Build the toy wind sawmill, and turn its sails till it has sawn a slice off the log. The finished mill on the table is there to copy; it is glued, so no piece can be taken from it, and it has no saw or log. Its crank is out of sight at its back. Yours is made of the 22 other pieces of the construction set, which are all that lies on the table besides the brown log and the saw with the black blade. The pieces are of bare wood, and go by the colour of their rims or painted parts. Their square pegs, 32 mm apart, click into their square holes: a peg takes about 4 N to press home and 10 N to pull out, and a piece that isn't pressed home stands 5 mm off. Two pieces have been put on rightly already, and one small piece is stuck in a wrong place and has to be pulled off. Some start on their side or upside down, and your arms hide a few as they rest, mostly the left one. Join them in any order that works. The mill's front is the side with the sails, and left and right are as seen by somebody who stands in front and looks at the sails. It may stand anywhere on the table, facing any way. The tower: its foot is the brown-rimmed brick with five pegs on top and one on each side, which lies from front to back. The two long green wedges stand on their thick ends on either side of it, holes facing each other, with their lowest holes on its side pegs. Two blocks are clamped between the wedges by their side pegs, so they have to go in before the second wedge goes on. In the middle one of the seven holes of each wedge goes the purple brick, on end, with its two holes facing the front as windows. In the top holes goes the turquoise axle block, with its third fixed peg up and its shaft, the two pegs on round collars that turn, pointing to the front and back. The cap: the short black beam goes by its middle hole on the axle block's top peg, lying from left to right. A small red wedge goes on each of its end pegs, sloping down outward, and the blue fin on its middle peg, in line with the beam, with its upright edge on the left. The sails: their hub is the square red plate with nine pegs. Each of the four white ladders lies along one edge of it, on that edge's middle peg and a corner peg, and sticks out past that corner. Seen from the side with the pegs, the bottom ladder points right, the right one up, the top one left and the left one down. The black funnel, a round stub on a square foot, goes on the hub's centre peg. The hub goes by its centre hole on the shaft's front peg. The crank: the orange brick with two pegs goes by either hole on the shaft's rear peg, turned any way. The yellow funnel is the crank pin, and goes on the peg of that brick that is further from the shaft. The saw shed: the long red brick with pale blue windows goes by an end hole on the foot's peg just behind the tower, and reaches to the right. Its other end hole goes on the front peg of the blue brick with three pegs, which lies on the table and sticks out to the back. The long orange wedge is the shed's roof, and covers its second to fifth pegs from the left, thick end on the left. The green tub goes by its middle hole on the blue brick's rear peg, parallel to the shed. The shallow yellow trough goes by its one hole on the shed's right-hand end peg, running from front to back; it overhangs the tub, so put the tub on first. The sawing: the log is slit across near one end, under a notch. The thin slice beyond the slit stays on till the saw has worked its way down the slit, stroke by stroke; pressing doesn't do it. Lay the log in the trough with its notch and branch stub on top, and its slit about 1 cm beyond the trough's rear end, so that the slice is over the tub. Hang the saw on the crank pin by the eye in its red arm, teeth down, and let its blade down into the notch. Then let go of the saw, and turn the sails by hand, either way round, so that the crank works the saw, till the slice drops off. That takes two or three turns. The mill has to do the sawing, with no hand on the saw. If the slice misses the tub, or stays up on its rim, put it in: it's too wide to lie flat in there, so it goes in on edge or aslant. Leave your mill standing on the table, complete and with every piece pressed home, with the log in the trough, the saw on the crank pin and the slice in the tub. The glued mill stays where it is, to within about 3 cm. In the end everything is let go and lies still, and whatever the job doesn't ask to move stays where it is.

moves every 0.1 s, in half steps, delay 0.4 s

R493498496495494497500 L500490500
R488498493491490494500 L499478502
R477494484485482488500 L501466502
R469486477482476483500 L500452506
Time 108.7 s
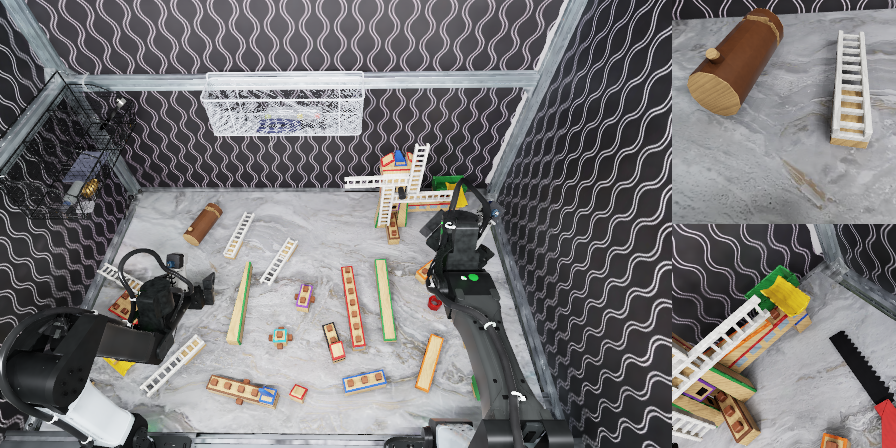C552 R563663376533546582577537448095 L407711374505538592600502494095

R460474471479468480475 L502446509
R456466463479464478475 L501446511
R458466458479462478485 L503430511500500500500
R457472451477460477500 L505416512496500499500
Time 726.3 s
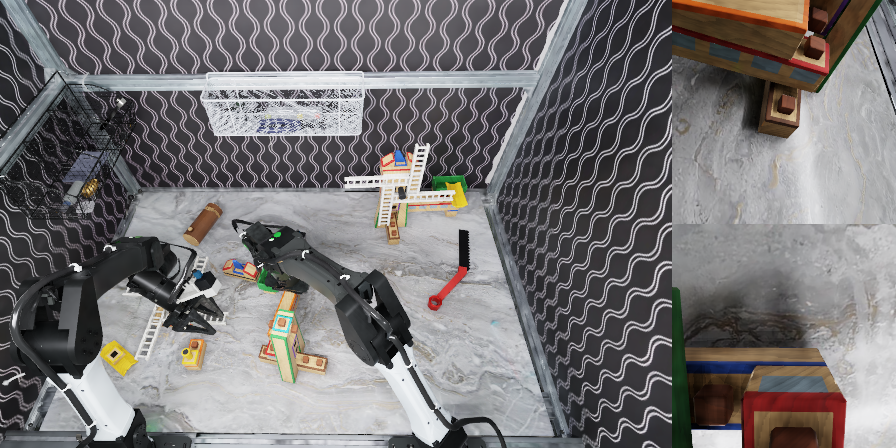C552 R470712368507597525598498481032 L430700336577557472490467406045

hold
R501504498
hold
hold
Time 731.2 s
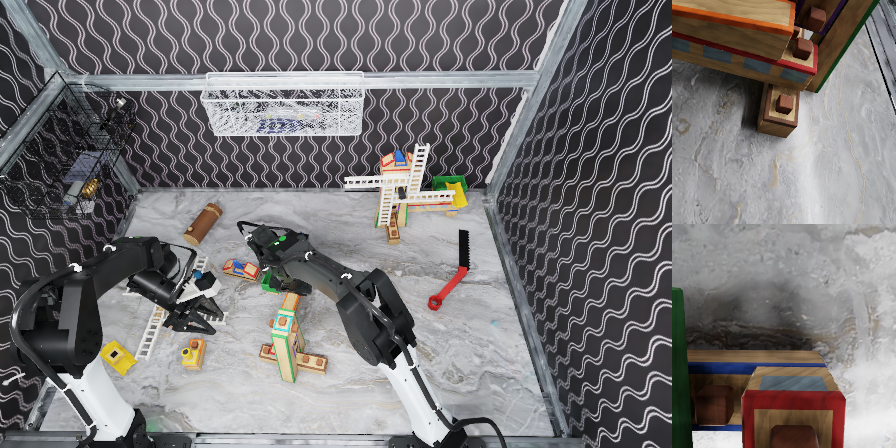C552 R472716369506596527598499481032 L430700336577557472490467406045

hold
R499500496
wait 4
R499500498498500501514
R499500498499500502514
R499500498499500502513
hold
hold
hold
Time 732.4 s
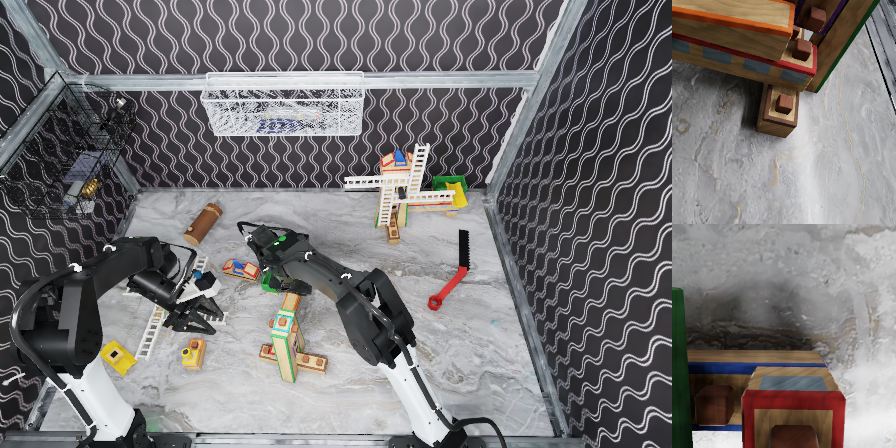C552 R472716369506596527598499481038 L430700336577557472490467406045

R501494496
R502488494
R502482494
R500476494
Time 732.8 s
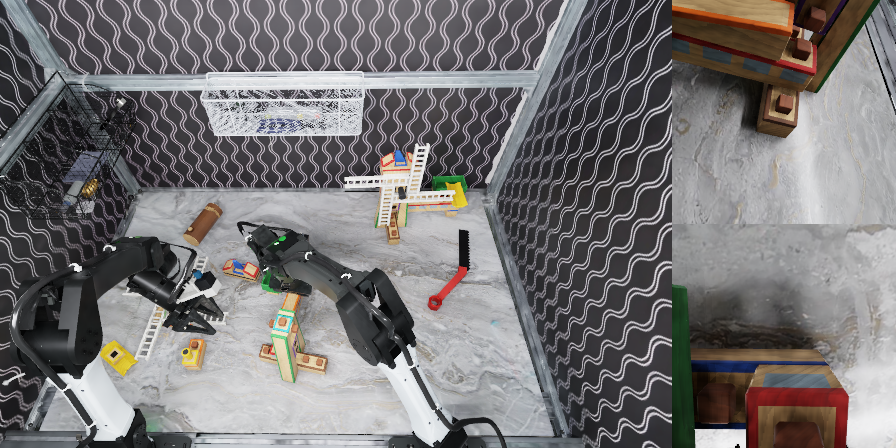C552 R472716369506596526598499481044 L430700336577557472490467406045

R502470494
R502464492
R500454494
R498446493
R495438495
R493434494
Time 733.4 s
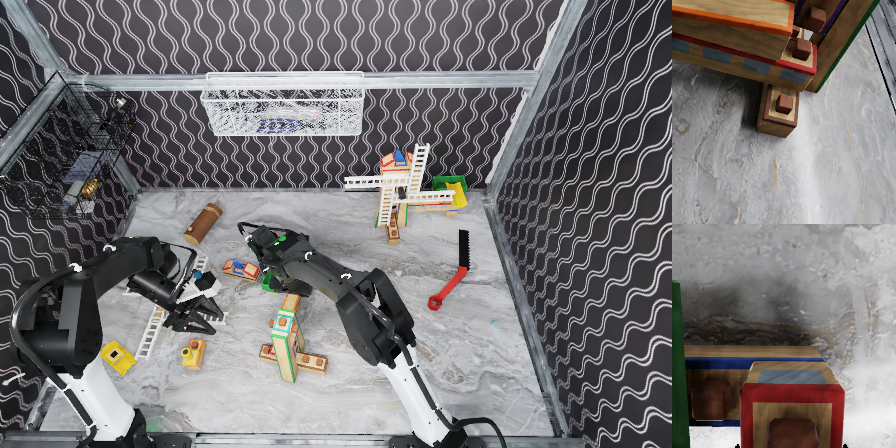C552 R472716368506597525598499481044 L430700336577557472490467406045

R492428492505500503500
R489422489505500505500
R490432491505500503500
R496446493
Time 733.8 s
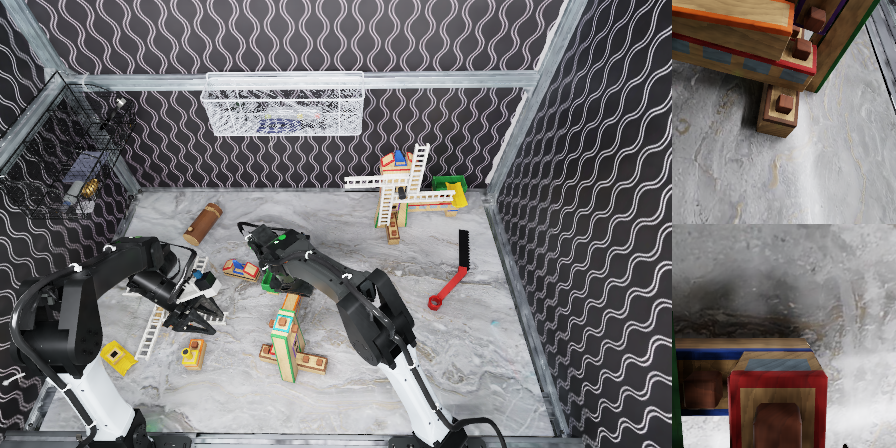C552 R473715367508597524598497480044 L430700336577557472490467406045

R500460494
R500464494
R499464498505500503500
R497464497505500503500
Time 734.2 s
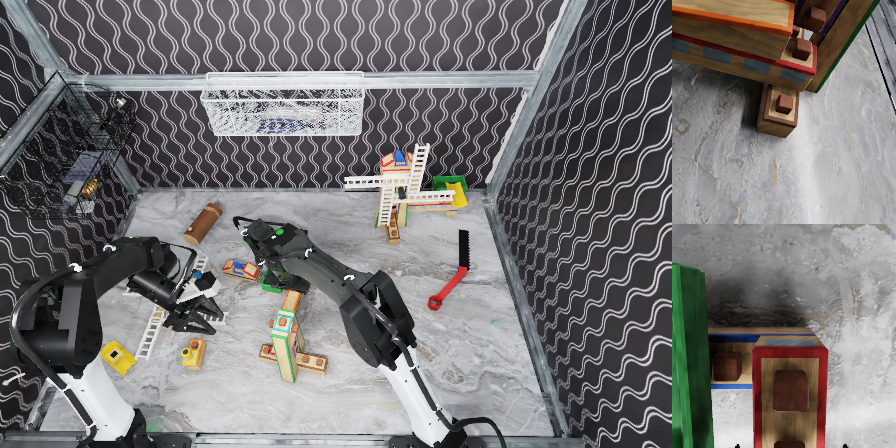C552 R472709367507597525598498480044 L430700336577557472490467406045

R496466499505498503500
R496474501505498503500
R498488501
hold
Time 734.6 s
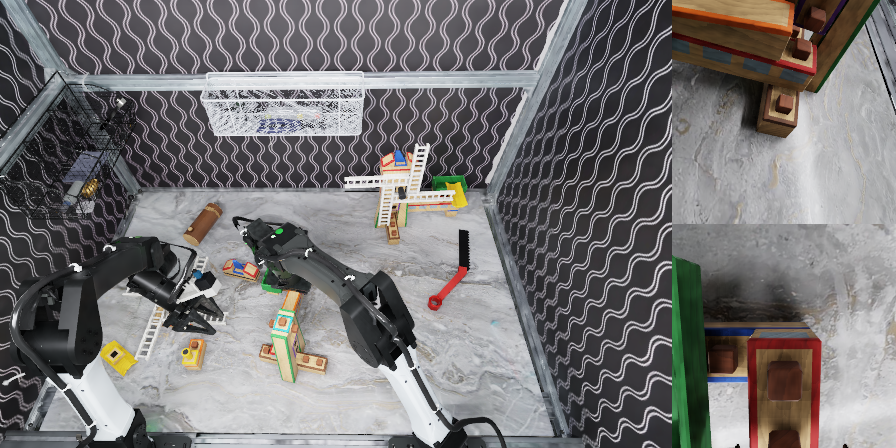C552 R472708366508597524598497480044 L430700336577557472490467406045

R501506502
R501508502
R501508502
R501508502
